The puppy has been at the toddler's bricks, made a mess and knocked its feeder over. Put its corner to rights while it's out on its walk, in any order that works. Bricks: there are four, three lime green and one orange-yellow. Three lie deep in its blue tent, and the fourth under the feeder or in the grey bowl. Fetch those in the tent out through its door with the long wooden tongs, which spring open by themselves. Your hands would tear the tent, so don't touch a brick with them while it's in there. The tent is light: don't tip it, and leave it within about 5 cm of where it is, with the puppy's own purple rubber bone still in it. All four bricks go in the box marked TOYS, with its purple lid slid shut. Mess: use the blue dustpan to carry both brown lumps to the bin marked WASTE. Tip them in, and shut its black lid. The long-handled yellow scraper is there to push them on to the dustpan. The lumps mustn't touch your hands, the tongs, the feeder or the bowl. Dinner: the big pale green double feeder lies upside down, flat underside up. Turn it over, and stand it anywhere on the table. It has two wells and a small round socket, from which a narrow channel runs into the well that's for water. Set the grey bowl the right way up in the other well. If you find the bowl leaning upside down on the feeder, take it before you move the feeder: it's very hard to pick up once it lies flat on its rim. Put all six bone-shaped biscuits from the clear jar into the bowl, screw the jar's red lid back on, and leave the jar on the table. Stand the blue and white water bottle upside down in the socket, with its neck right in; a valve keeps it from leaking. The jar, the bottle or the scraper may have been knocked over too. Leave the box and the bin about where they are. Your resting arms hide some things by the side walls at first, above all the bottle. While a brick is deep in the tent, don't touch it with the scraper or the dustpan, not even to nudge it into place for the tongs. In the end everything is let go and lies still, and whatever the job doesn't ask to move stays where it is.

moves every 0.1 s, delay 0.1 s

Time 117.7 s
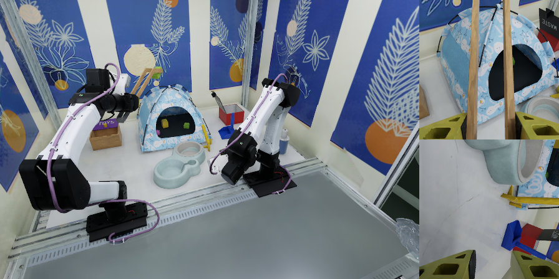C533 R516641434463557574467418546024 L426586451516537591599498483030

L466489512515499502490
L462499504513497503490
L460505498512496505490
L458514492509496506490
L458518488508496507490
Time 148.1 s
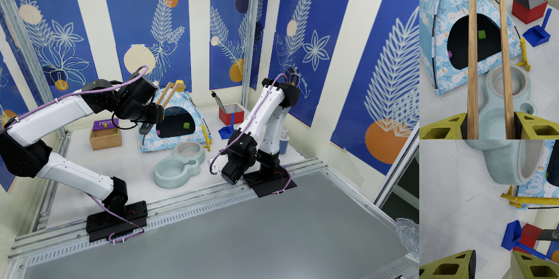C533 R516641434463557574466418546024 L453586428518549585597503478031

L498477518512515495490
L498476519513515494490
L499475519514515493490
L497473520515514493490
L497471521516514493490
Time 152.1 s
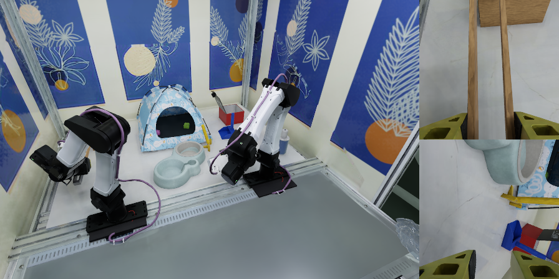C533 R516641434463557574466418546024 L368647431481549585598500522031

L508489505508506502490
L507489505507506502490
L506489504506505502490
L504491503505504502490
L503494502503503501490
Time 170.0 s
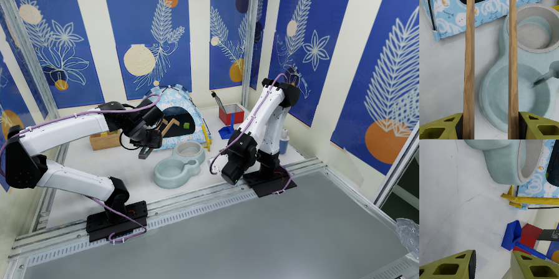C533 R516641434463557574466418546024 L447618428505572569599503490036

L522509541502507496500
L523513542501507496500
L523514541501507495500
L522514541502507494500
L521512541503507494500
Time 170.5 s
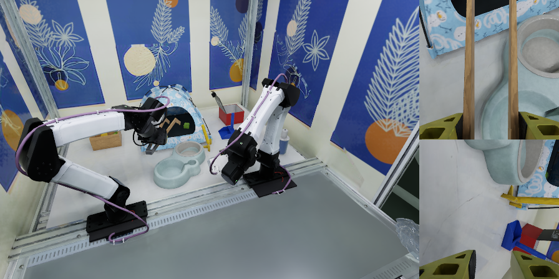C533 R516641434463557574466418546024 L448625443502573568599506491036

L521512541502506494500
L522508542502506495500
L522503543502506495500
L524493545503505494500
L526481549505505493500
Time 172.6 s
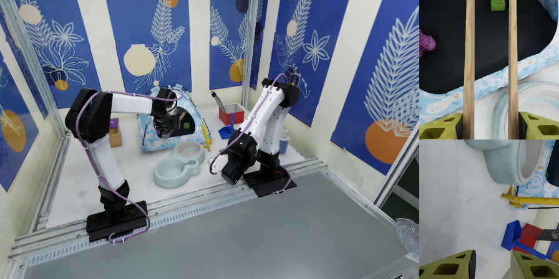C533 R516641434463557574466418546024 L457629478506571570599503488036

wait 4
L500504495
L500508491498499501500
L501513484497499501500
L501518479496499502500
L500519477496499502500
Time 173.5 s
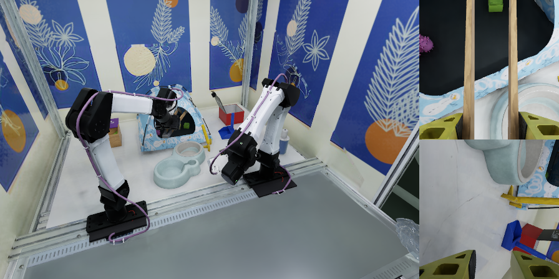C533 R516641434463557574466418546024 L458630477507572569599502488036

L499517479496499503500
L496509484498499502500
L495504488
L494504488
L494504488
L495506489500498502500
L496507491501498501500
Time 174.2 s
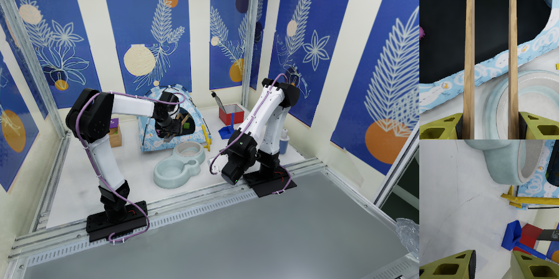C533 R516641434463557574466418546024 L459633474507574567599502487036

L497511494
L498512497
L498515498
L498518497
L498518497
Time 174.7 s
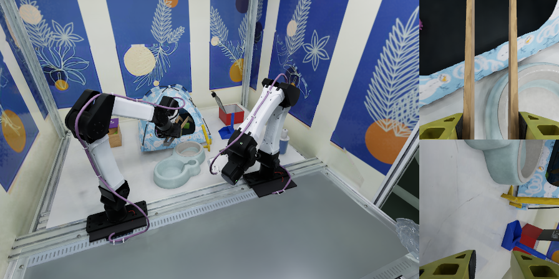C533 R516641434463557574466418546024 L459638473507574567599502487036

L498518497500499501500
L498516497
L498516496498499502500
L497516496498499503500
L497515495498499503500
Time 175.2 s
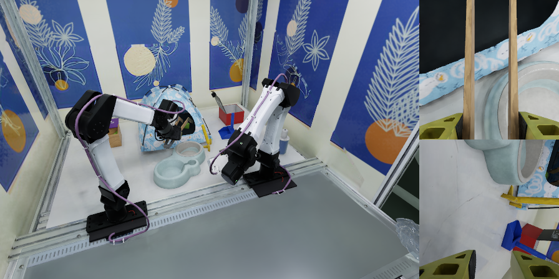C533 R516641434463557574466418546024 L459640473508573568599501487036

L497513495498499503500
L497513495498499503500
L497512495498499502500
L497512495498499502500
L498511496498499502500
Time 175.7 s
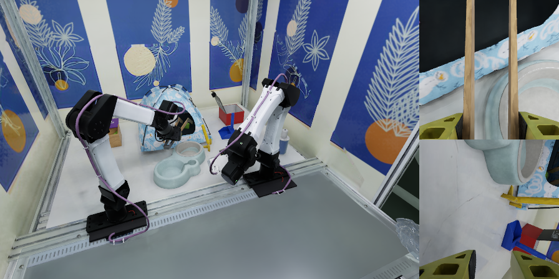C533 R516641434463557574466418546024 L459641473507573568599502488036

L499507497
L500503499
hold
hold
hold
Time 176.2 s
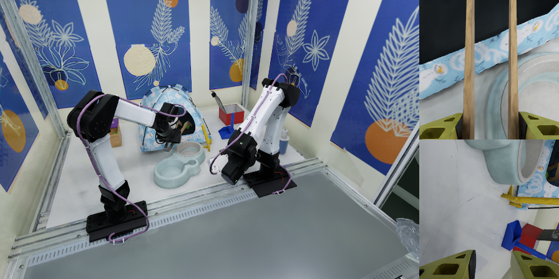C533 R516641434463557574466418546024 L458643471505574567599503488036

hold
L500500500499500500490
hold
L500500500500500500482
L500500500499501500485
L500500500500501500485
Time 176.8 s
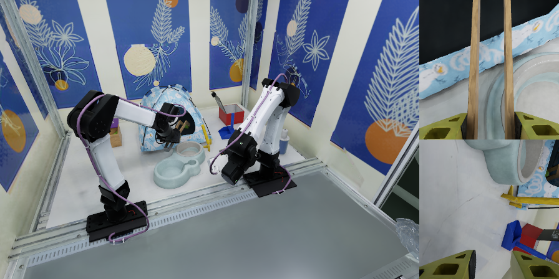C533 R516641434463557574466418546024 L458643472505574567599503489030

L500500500500501500486
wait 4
L500495498
L499490496
L497480491501500498490
L495470487502500498490
L490466475
L486467466500499498490
L483476455497499500490
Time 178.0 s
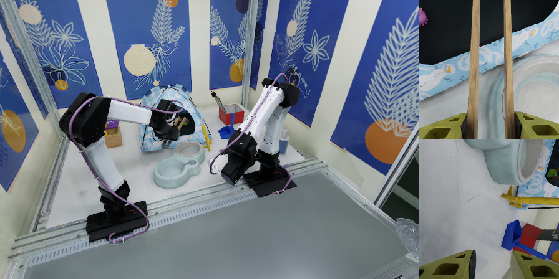C533 R516641434463557574466418546024 L457636469507572569599502489030

L481486448494499502490
L480491444493498503490
L478490444493497503490
L479486446495495503490
L479484448495494504490
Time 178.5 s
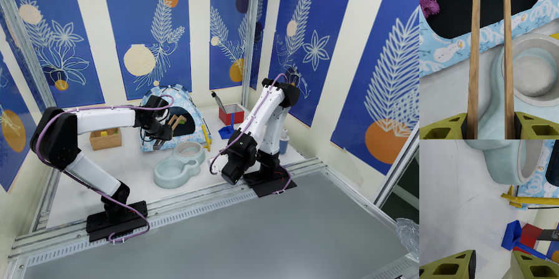C533 R516641434463557574466418546024 L453627452509572569599500487030

L478485448496494504490
L477483449497493504490
L475479451499492503490
L475476453501490502490
L476471457503491502490
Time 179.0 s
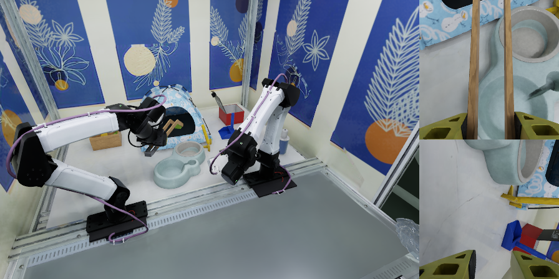C533 R516641434463557574466418546024 L451621433509574566599500486030

L477469461505492502490
L487459472509497502490
L495451482513501501490
L497448496515504500490
L495449506516506500490
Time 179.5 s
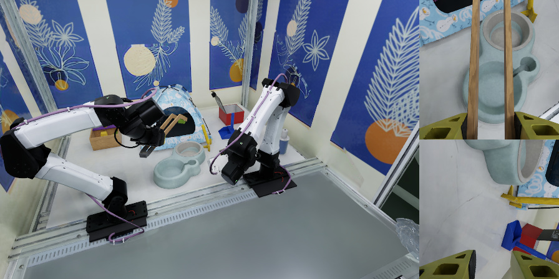C533 R516641434463557574466418546024 L455608419518569571598497478030

L489455514515506501490
L489455517515508501490
L488453520515509498490
L491451519515511495490
L492454519515512494490
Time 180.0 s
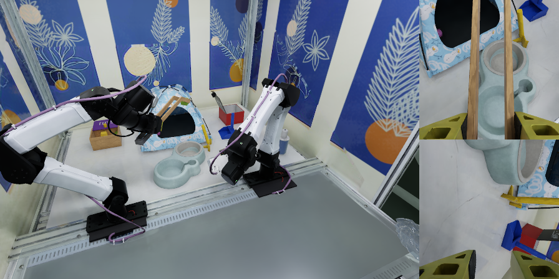C533 R516641434463557574466418546024 L452596425522559578596501472030

L494455519516513494490
L493456521517512494490
L493458523517511494490
L491461525517509495490
L488463526518508495490
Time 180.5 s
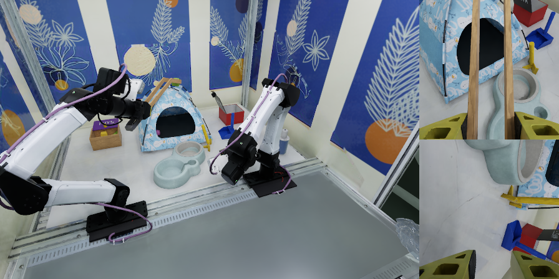C533 R516641434463557574466418546024 L441586435524547585596500473030

L485469529518506496490
L483475532517504497490
L480485530514503499490
L476489527513501499490
L471494520513499500490
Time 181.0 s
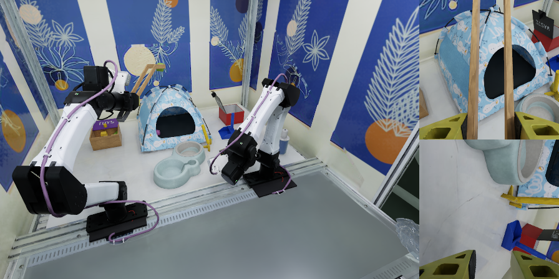C533 R516641434463557574466418546024 L428582447518537591598499481030

L468499514512498501490
L464508506510497502490
L460515501508496503490
L457524494506496504490
L457530490504496504490
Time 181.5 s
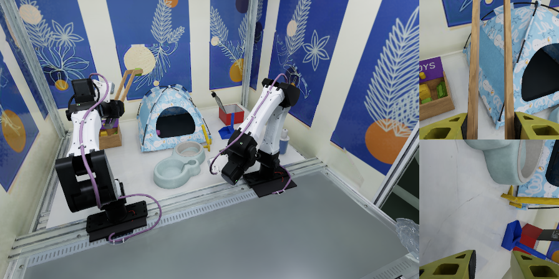C533 R516641434463557574466418546024 L408593451504535594600498496030

L460533485502498505490
L464534483501500506490
L468536481498503506490
L470539479496505506490
L474538478494507505490
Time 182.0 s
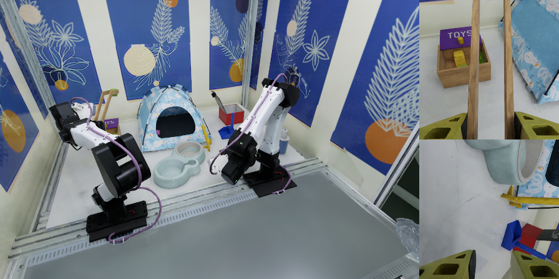C533 R516641434463557574466418546024 L389610443491540591599499511030

L477539477493508504490
L483535480494508503490
L487532482496507501490
L495526490500506500490
L500523495504505499490
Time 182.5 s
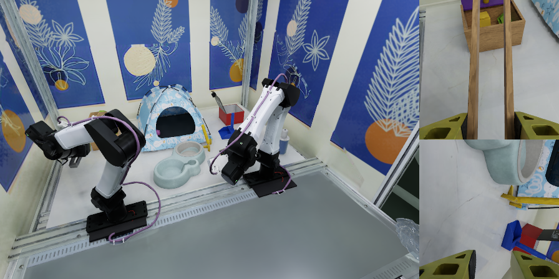C533 R516641434463557574466418546024 L372629433487552584599504513030

L505519500507506500490
L503514503510505502490
L503512504510505502490
L504511505510504501490
L504508504509504500490
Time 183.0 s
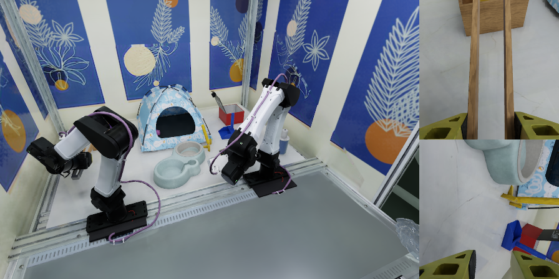C533 R516641434463557574466418546024 L372641432489551585599502512030

L505506504508504499490
L505502503507503498490
L507500502506503497490
L507497502506503497490
L507495502506503497490
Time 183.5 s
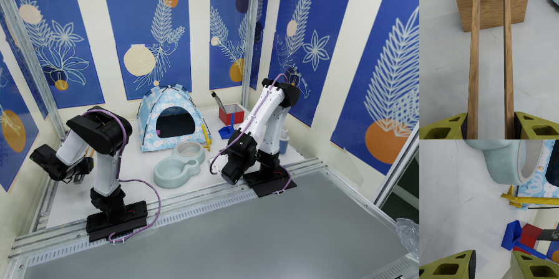C533 R516641434463557574466418546024 L372645432489549587599503511030

L507495502505503497490
L508495502505503496490
L508496502505503496490
L508496502505502496490
L507496502504502496490
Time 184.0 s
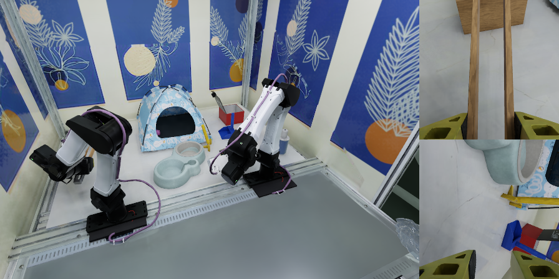C533 R516641434463557574466418546024 L372645432489547588599503510030

L505497501503502497490
L503497501
L501498500
hold
hold
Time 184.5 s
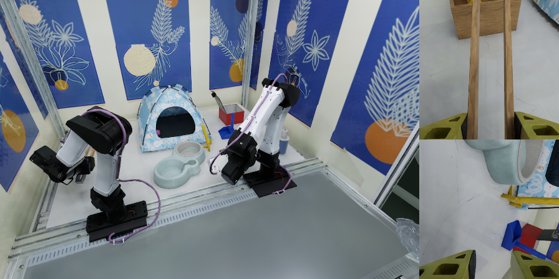C533 R516641434463557574466418546024 L374644432492544590600500508030

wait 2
L498501500500499501490
L496502501501499503490
L495508502501499504490
L495513502502499505490
L497519502502499504490
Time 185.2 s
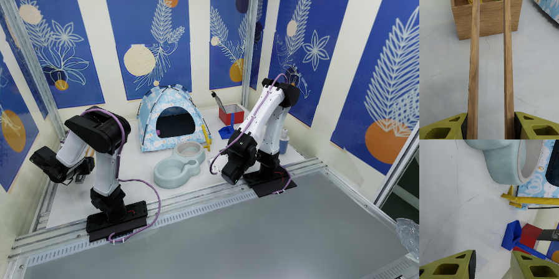C533 R516641434463557574466418546024 L373645433492543590600500509030

L497519502503499505490
L496517504503499505490
L495515505503499505490
L496511506502499505490
L497509507502500505490
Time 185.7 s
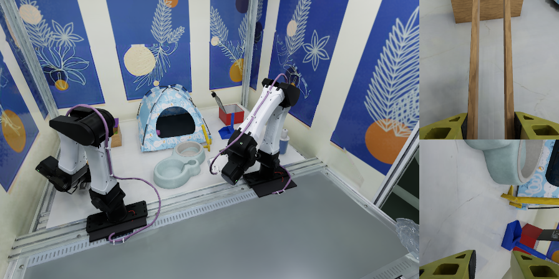C533 R516641434463557574466418546024 L374655432492543590599498510030

L498507507501500505490
L499508506500500504490
L501507505500500503490
L501506503
L502506502
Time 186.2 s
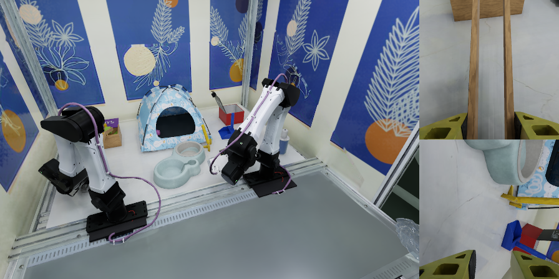C533 R516641434463557574466418546024 L373658434492541591600499510030

L503506501
L503506500
L504506500
L504506500498499500514
L504506500
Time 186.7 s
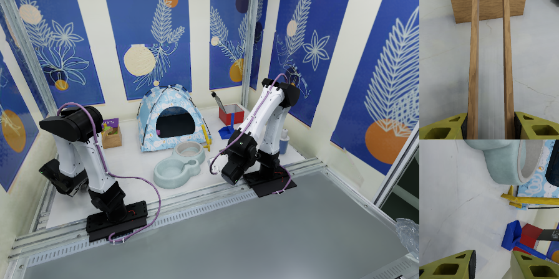C533 R516641434463557574466418546024 L373658434491540591600500510031

L503505500
L499503500498499500490
L498502499498499500490
L499501499499499500494
hold
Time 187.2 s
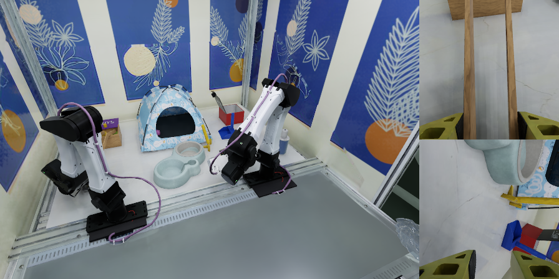C533 R516641434463557574466418546024 L374659435491541591600500510036

hold
hold
L499501499499499500507
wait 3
L500498499501500500500
L501494499503500500500
L504491497505500498500
L508489495506500496500
L510482493504500494500
L511476493502501493500
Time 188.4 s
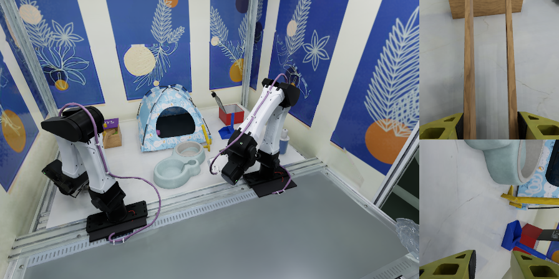C533 R516641434463557574466418546024 L375658433490541590599498512036

L509468496501503495500
L505465498500504496500
L499465500501504499500
L498467500501503501500
L498474500502503502500
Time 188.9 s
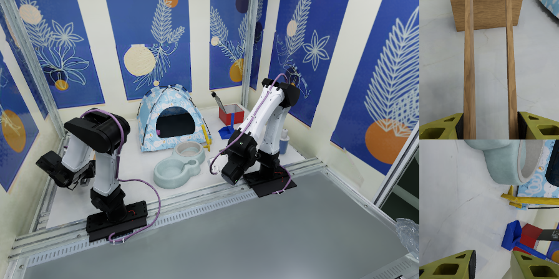C533 R516641434463557574466418546024 L375648432490543590599497513036

L497476501503503503500
L496480502504503504500
L495482502504503504500
L495482503504503504500
L495482503504503505500
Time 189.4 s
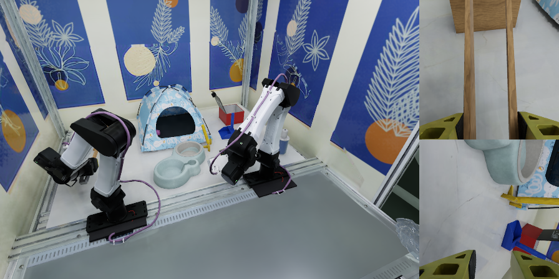C533 R516641434463557574466418546024 L376646431491545589599496512036

L494482503505503505500
L495482503505503505500
L496483503505503504500
L500487503504503503500
L502492503503503501500
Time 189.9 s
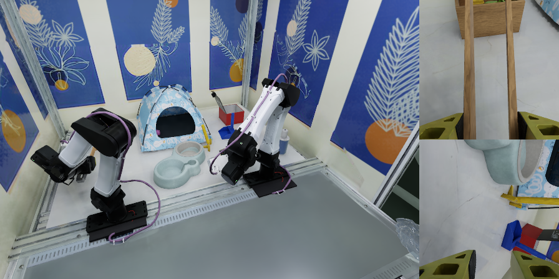C533 R516641434463557574466418546024 L374643432489543590599499512036

L503497501
hold
hold
hold
hold
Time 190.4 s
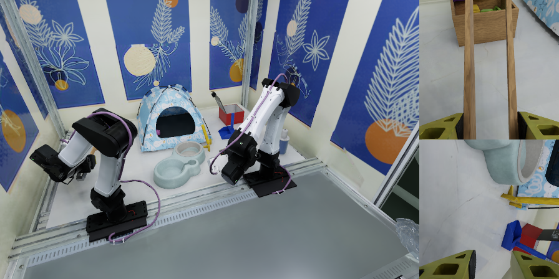C533 R516641434463557574466418546024 L375641432491541591600500509036

hold
R505498505498506502500 L498501496501498498500
R511497511496512504500 L497501493502496496500
R519494520492521507511 L493501482503491495500
R527491528489528509512 L490501474504488495500
R531489533487532511515 L487499468503485499500
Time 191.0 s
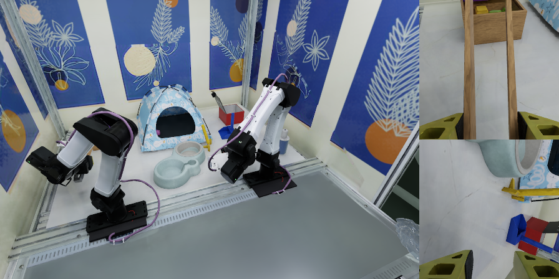C533 R517640436468558575476419553032 L371640429486539591599499516036

R534490533487532511509 L487498467501485503500
R535492533487531510513 L489498472497487507500
R536493532487530508509 L490499476493489509500
R536495531487529507513 L488501480489490510500
R535496529487527507509 L483501480486488511500
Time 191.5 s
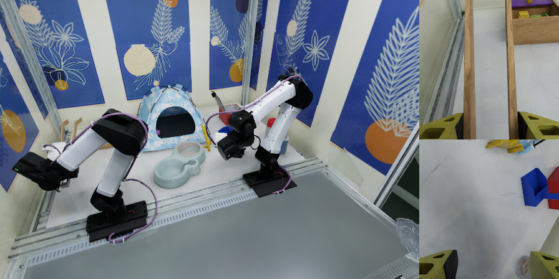C533 R527635449487568573515429569053 L363635417464536586593509535036

R532496527487524507512 L477508486484489508500
R529497525487521506508 L471512492483489505500
R525496523487518506511 L476526503487494497500
R518496520487516508507 L482537512491497491500
R511494520488514512510 L486540512494499492500
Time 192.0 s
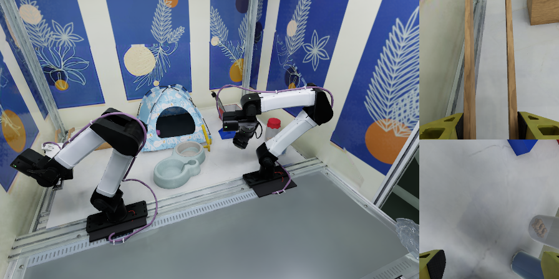C533 R542633462507577563550442565071 L358640415458547577591516539036

R506491521489513515507 L488537511497500495500
R503489523490512516510 L488533507
R501488525492511517507 L491534504499499503500
R500487528494511518509 L496533502498498503500
R501486531495512518505 L500531500498498501500
